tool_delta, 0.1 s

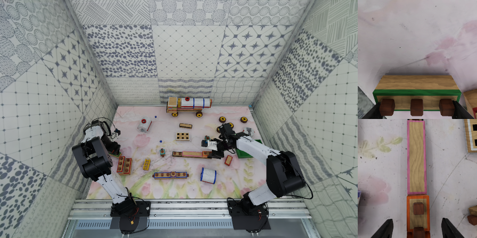R 188 816 400, -52 85 11, 8 -8 99, 55. L -420 844 417, -1 100 0, 95 1 -32, 77. Camera 894, 0 78 63, 100 0 0

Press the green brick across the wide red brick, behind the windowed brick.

R500500500500500500499 L528504460504504500459
